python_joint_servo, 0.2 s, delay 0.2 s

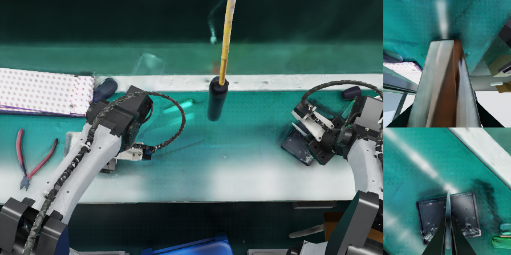R joints -21 94 50 -34 -22 -62, 304 -303 31, 31 28 -91, 68 -73 1, 10. L joints -25 97 70 -75 -28 66, 262 212 110, 5 50 -87, -100 8 -1, 66. Camera 60 -12 1054, 26 0 -97, -1 -100 0
right.servo_j([-0.371, 1.642, 0.872, -0.598, -0.380, -1.085])
right.gripper.move(0.010)
left.servo_j([-0.444, 1.685, 1.229, -1.310, -0.487, 1.159])
left.gripper.move(0.066)

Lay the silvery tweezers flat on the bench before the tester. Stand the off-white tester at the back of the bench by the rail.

right.servo_j([-0.365, 1.581, 0.901, -0.670, -0.378, -1.062])
right.gripper.move(0.007)
left.servo_j([-0.439, 1.660, 1.324, -1.417, -0.479, 1.170])
left.gripper.move(0.025)
